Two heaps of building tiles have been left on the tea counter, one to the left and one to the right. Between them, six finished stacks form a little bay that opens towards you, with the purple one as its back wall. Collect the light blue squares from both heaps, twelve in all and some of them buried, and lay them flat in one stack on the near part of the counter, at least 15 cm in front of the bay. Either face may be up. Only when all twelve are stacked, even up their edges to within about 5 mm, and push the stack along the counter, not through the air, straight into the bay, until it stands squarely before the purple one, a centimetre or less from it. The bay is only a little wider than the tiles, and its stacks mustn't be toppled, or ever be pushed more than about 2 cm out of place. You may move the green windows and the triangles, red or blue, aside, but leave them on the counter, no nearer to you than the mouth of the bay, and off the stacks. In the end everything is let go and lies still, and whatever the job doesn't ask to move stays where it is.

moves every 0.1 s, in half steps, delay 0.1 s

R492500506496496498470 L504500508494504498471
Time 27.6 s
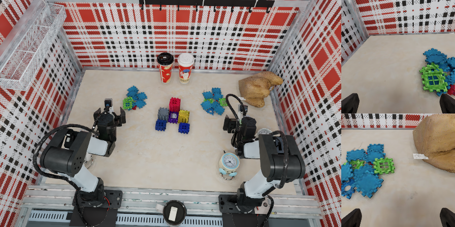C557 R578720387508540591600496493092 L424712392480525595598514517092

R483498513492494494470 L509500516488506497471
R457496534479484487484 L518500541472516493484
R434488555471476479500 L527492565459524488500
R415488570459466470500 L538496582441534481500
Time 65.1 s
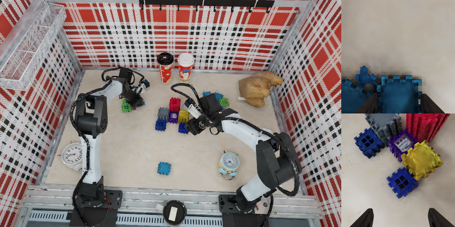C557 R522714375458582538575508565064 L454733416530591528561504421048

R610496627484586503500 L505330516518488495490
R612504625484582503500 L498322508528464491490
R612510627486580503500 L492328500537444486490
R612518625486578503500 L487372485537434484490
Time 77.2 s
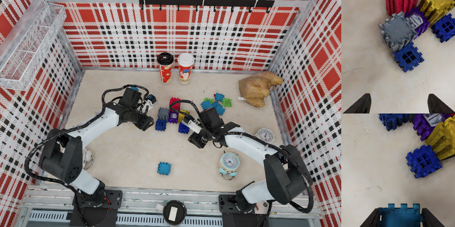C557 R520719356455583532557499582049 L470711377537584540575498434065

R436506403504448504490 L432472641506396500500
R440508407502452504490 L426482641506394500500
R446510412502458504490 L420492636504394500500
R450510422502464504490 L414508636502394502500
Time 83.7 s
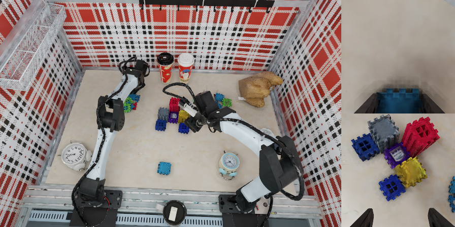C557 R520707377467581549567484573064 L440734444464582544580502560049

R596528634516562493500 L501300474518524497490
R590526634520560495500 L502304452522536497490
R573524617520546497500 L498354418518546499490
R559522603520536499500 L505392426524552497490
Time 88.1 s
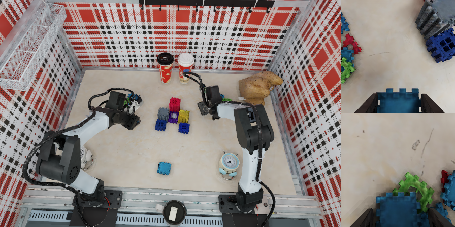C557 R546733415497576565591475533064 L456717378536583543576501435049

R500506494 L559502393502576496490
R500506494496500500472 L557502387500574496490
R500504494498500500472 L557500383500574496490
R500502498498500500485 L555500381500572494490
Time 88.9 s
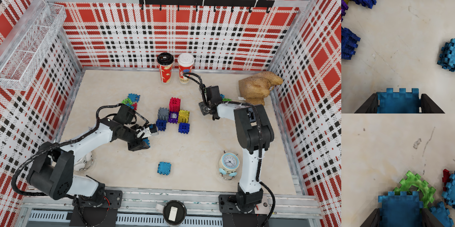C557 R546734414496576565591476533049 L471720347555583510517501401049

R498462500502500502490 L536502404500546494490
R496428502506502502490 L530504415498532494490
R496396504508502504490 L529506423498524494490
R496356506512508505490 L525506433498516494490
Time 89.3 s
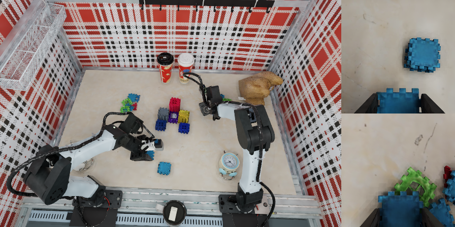C557 R546733412497578562591476534049 L476721334556583497494501400049

R498324510516514509490 L526504445500512492490
R507354476513526515490 L522500461500506492490
R513402435505534520490 L521498471500502494490
R520456403497540520490 L515496483502500494490
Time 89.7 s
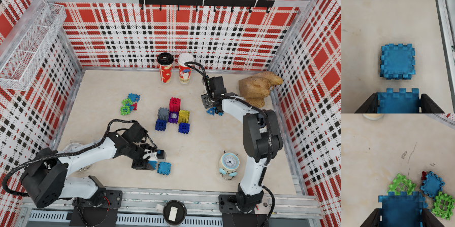C557 R546715411496576565594480529049 L479723325556583492486499401049

R523488393493542518490 L512494491
R520504419495538514490 L506494498
R516506447496532510490 L506494498
R509494482502522506490 L504494498
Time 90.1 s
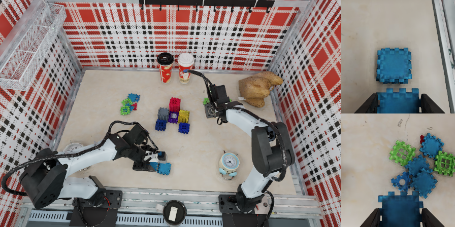C557 R550717393502582557599489513049 L480723324557582492486499401049

R506482498506516504490 L504496496
R502472508510510502490 L504496496
R500470510512508501490 L504498498
R500470510512506499490
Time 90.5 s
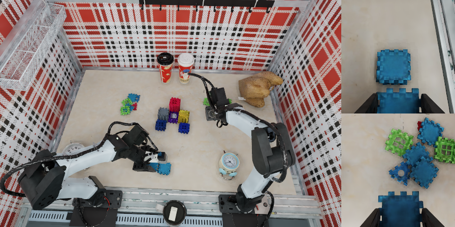C557 R550719391503583556599490509049 L480723323558581493487500401049

R500470510512506499490
R498472510512504501490
R500474510510504502490
R500484508508502502490
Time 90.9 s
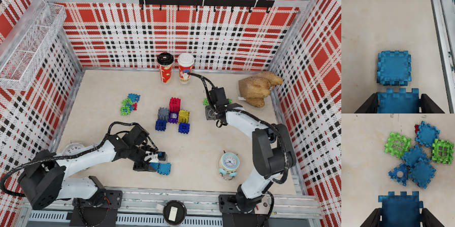C557 R550716392505581558599490506049 L480723323558581493487501401049

R498494506
R498498504
hold
hold
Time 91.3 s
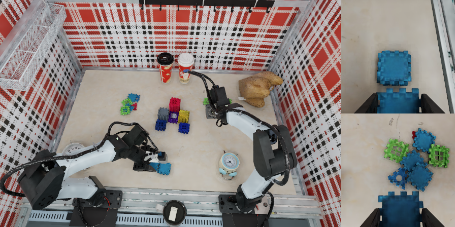C557 R550715393505580560599490505049 L480723323558581493487501401049

hold
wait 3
L512500501
L524502501
L556502505
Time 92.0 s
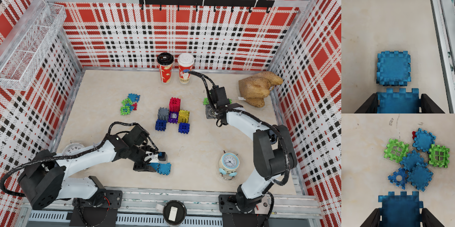C557 R550715393505580560599490505049 L481723323558581492486501401049

L585500514500498502490
L583506522
L569514529504494496490
L537522524504492494490
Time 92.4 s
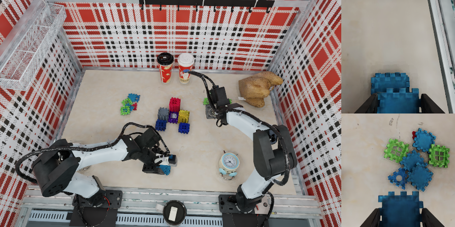C557 R550715393505580560599490505049 L490726321555583489483498401049

L523522521504494496490
L517510515504496496490
L508508510
L504506508500498498518
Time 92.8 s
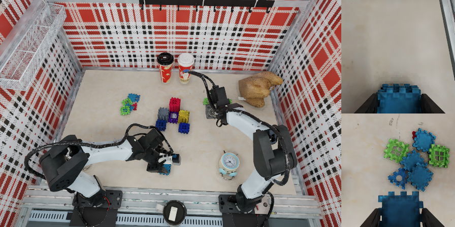C557 R550715393505580560599490505049 L493729324556582492485500401049

L502506504500498500518
L500506502498498500513
L500508502
L500506502
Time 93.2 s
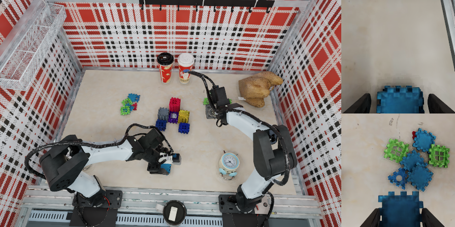C557 R550715393505580560599490505049 L494729324557582492486501401065

L500504500
R494492492500494500490
R489484486504490502490
R479480471504480502490 L500488500
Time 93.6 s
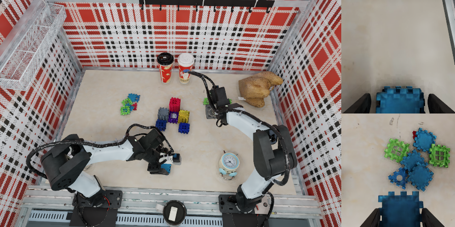C557 R550715392504580560599490506049 L494730324557582492486500401065

R470480463504472502490 L500476500
R460488452502462502490 L495454512
R451498444500456500490 L493432524
R441506429496446500490 L479422569502498496500
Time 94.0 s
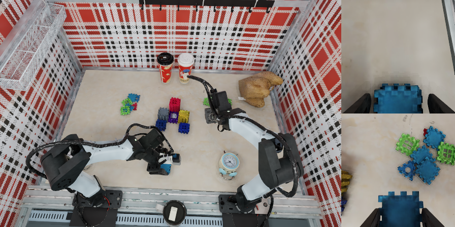C557 R546713385496579561598491518049 L493729325555583491487498401065

R432508419496438500490 L462428598502498496500
R430510411494432500490 L439452619500482496500
R428512407494430500490 L431474619498470496500
R428514403492430498490 L427492615496450494500
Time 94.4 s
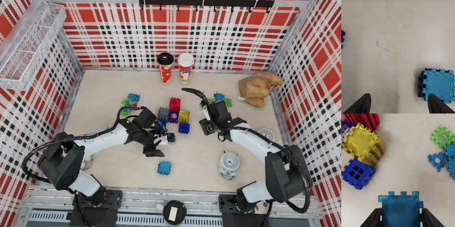C557 R537715372478581555588492546049 L487719344558581501499502400065

R429516397492430498490 L430494623498436490500
R431516395490430498490 L434490637501426486500
R433516393490432500490 L433492647503420486500
R433516393490434500490 L429498653505416488500
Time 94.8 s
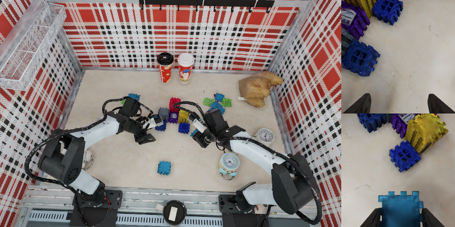C557 R525716358461582543568494573049 L475720363558579519532499405065

R435516391490434500490 L427498657505414488500
R439516395492438500490 L425492666509412488500
R443516400492444500490 L424484676512412489500
R452516408492452500490 L422480680514414489500
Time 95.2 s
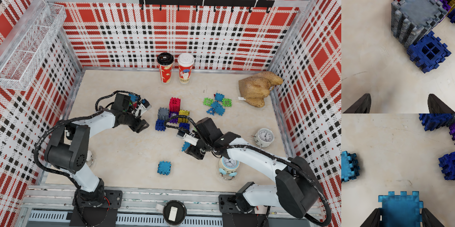C557 R514718342450583526540496591049 L463724383548579540569495427065

R456514418492460500490 L418480678514416489500
R463516428494470500490 L421484658514428491500
R465516434494478500490 L428488637512440493500
R469516443496486500490 L437492617510458496500
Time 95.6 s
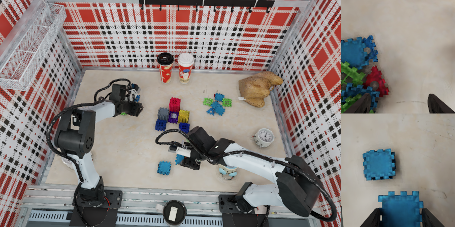C557 R507720329446583513520498598049 L452726407532576556591493458065

R470512457498494502490 L443494607510468498500
R477510471498500502490 L452494586508480500500
R481510481 L461492568508486500500
R490506494 L476488545508492502500
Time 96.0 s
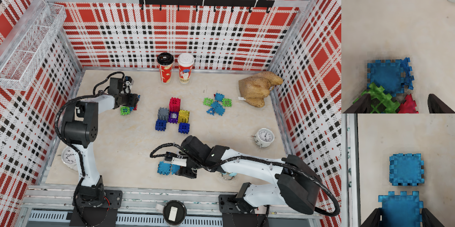C557 R502722321444583508513499599049 L445728420524575562596492472065

R494506500 L485484529506494502500
R498504506 L491484520506496502500
R500506504 L491482520506496502500
R500506502 L491484520506496502500
